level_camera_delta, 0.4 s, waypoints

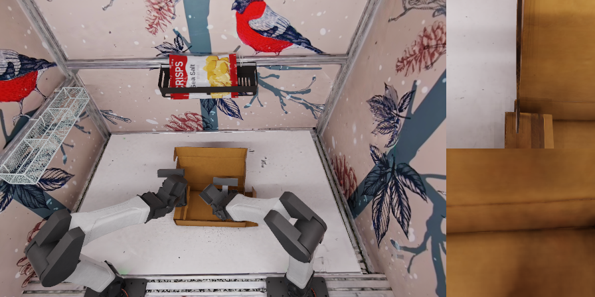R -8 873 411, 5 77 63, 100 0 -8, 41. L -189 819 438, 4 67 74, 100 -3 -3, 30. Camera 887, -1 76 65, 100 2 0

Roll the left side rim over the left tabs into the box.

R502506492496498498501 L492530494495501504491
